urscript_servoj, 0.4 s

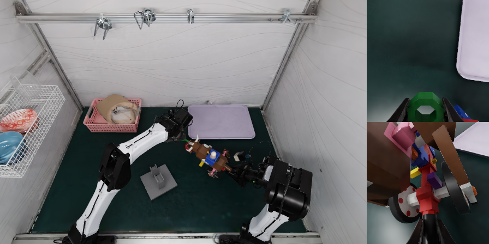R joints -22 98 36 -17 -63 -63, 291 -279 59, 47 78 -42, 76 -60 -26, 19. L joints -40 139 128 -52 -22 -44, 466 -23 104, 54 2 -84, 15 -99 7, 39. Camera -125 -61 900, 65 -1 -76, -1 -100 0
servoj([-0.3844, 1.7053, 0.6225, -0.3026, -1.1043, -1.1040]) # right
rq_move(202) # right
servoj([-0.6991, 2.4237, 2.2330, -0.9162, -0.3877, -0.7618]) # left
rq_move(144) # left

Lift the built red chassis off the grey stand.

servoj([-0.3808, 1.7175, 0.5827, -0.4142, -1.1124, -1.0891]) # right
rq_move(255) # right
servoj([-0.7069, 2.4395, 2.2249, -0.9805, -0.3773, -0.7454]) # left
rq_move(255) # left
